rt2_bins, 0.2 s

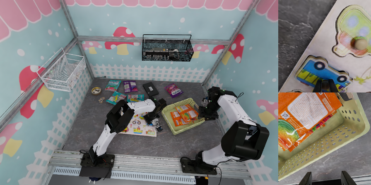R 261 -354 144, -2 0 -100, -17 -98 1, 43. L 271 -19 23, 0 0 -100, -56 83 0, 11. Camera -117 55 833, 64 3 -77, 6 -100 1

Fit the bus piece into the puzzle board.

0 128 128 128 128 128 128 135 128 128 128 128 128 128 238
